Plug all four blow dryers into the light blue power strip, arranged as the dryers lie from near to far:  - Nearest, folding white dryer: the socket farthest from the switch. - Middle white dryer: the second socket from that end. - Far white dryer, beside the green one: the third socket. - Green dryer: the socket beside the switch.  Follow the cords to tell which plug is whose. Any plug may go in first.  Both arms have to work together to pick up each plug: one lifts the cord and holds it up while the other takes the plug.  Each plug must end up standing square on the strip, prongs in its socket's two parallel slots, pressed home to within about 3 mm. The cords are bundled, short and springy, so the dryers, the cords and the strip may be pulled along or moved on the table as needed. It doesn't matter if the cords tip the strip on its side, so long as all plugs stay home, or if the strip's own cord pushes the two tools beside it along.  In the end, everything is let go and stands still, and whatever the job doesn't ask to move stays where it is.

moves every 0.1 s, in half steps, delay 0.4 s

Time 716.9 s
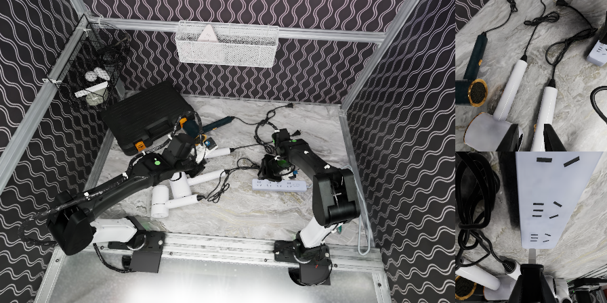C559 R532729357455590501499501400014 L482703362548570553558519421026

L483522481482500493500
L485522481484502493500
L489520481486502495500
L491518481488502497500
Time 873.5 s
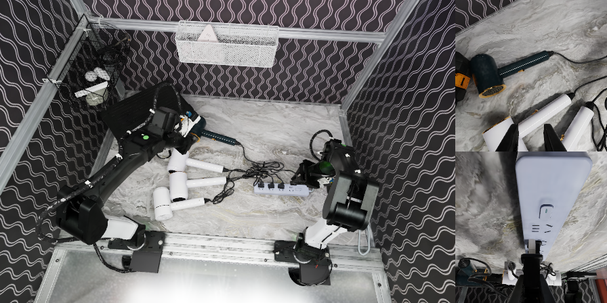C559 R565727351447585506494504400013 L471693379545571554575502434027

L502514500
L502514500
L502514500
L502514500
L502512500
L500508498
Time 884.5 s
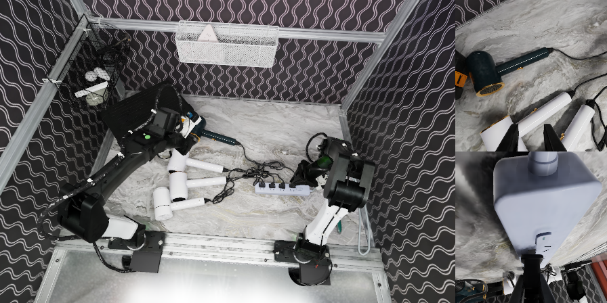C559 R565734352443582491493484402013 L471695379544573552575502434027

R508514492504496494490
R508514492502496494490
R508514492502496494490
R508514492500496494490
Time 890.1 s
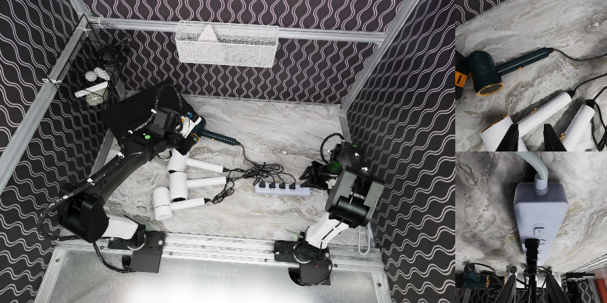C559 R574727350447585505493502400029 L471695379544573552575502434027

R542406524501498486507
R539410516497498486500
R524440499492498492500
R514458493490500497500
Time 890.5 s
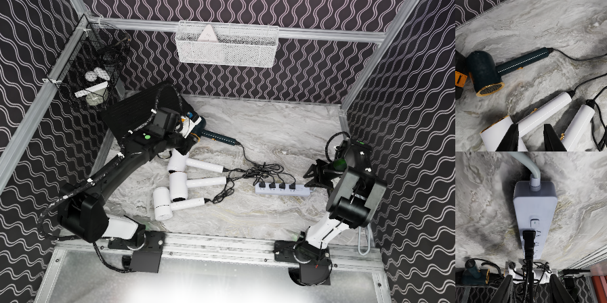C559 R577722350448585505494502400039 L471695379544573552575502434027

R505476490492500500500
R502484494
R502488498
R502490502
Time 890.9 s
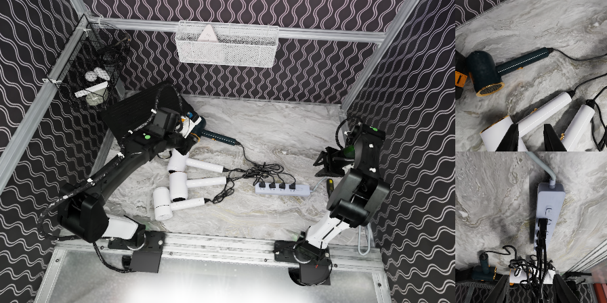C559 R583709354455589507495505400042 L471695379544573552575502434027

R502490504
R502490506
R502490506
R502490506
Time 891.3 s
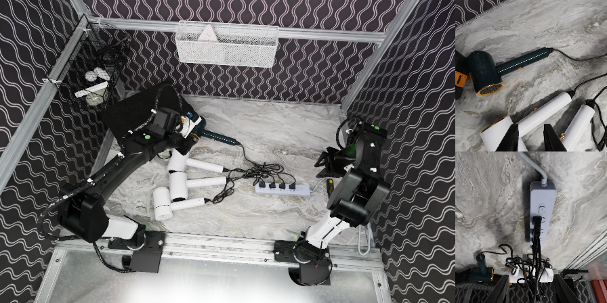C559 R583708353455589504495501400042 L471695379544573552575502434027

R502488506
R502488506
R502490504
R502494502
R502494504
R502494504
R502494504
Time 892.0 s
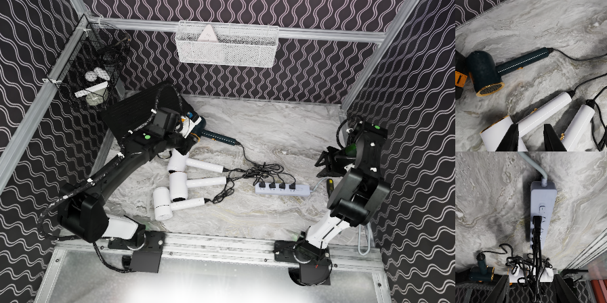C559 R583708353455589504495502400042 L471695379544573552575502434027

R502494504
R500492504
R500494502
R500496502
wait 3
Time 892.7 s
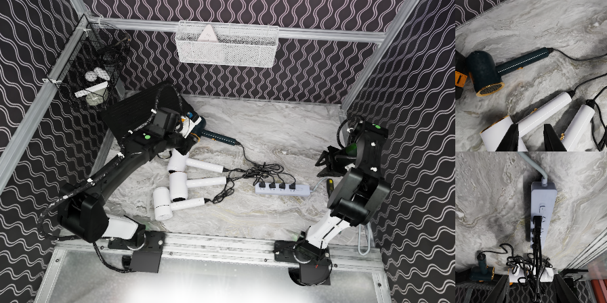C559 R584707353455589504495502400042 L471695379544573552575502434027

hold
hold
hold
hold
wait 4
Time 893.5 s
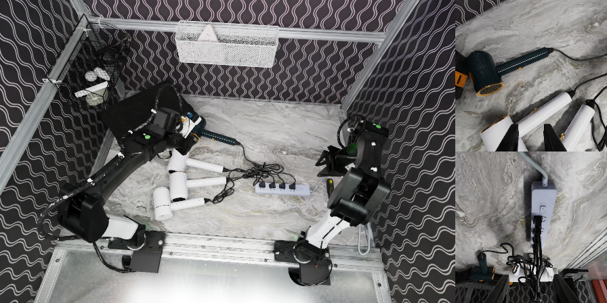C559 R584707353455589504495502400042 L471695379544573552575502434027

hold
hold
hold
hold
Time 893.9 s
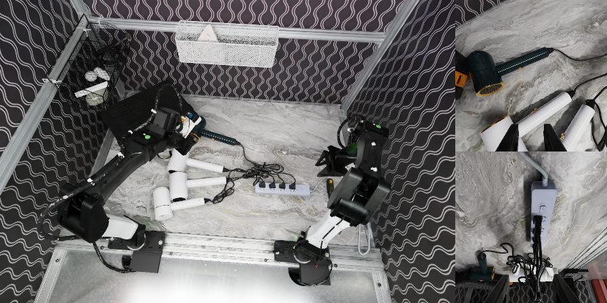C559 R584707353455589504495502400042 L471695379544573552575502434027

hold
hold
hold
hold
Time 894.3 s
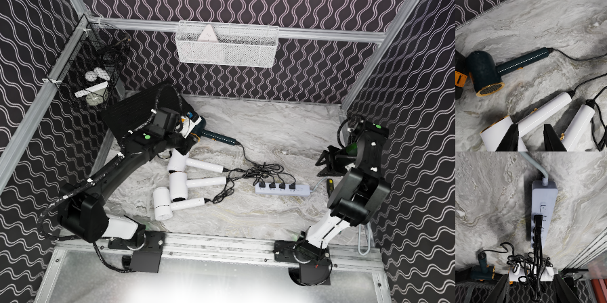C559 R584707353455589504495502400042 L471695379544573552575502434027

done
